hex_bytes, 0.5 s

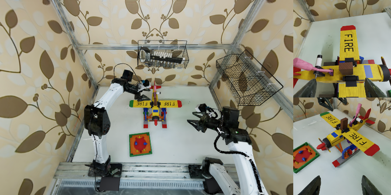R 244 604 351, -68 43 59, 66 0 75, 59. L 0 614 537, 86 51 5, -2 13 -99, 70. Camera 871, -2 77 64, 100 2 0

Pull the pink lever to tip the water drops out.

8008008008008008005E870AA2D581AFE81A67D437
